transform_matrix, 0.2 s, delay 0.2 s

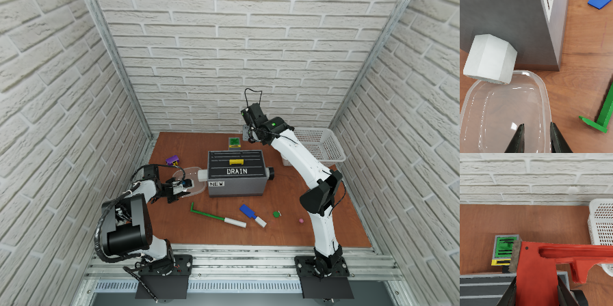R 468 -37 301, 74 2 -68, 1 -100 -1, 34. L 294 263 87, 39 -64 -67, -92 -24 -31, 27. Camera -140 71 865, 65 -1 -76, 0 -100 2
right matrix: 0.677 0.015 0.736 0.468 0.002 -1.000 0.018 -0.037 0.736 -0.011 -0.677 0.301; gripper: 0.034
left matrix: -0.039 -0.920 0.391 0.294 -0.734 -0.239 -0.635 0.263 0.678 -0.312 -0.666 0.087; gripper: 0.027

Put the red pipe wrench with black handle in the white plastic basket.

right matrix: 0.713 0.108 0.692 0.525 0.067 -0.994 0.086 -0.089 0.697 -0.015 -0.716 0.271; gripper: 0.018
left matrix: -0.039 -0.920 0.391 0.294 -0.734 -0.239 -0.636 0.263 0.678 -0.312 -0.665 0.088
